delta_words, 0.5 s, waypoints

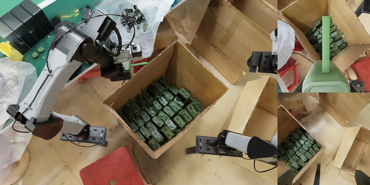R 443 607 329, 8 87 48, 99 -4 -10, 92. L -54 608 310, 49 87 9, 13 3 -99, 48. Camera 1487, 0 94 34, 100 0 0

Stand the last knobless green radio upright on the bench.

R left 4 down 4 near 2 tipnear 1 ccw 1 tipleft 1 open 1 L left 63 up 76 away 36 tipaway 14 ccw 15 tipright 6 close 18
